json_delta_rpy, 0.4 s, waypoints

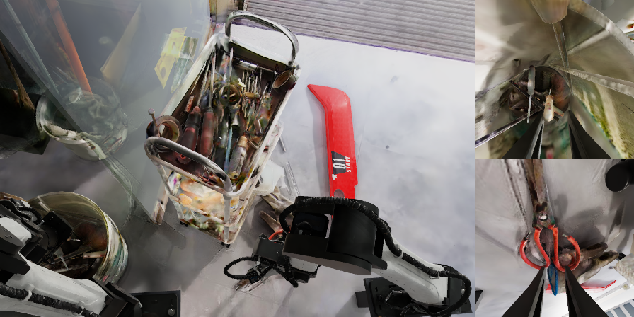R 131 -62 81, 25 0 -97, 87 44 23, 28. L 191 499 213, 32 11 -94, 70 -70 16, 34. Camera 0 106 1044, 41 -6 -91, -6 -100 4

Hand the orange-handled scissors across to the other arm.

{"right": {"position": {"x": 4.3, "y": 3.6, "z": -20.2}, "rotation": {"roll": -1.4, "pitch": -1.0, "yaw": 0.9}}, "left": {"position": {"x": 0.1, "y": 0.5, "z": 0.1}, "rotation": {"roll": 0.1, "pitch": -0.1, "yaw": 0.0}}}
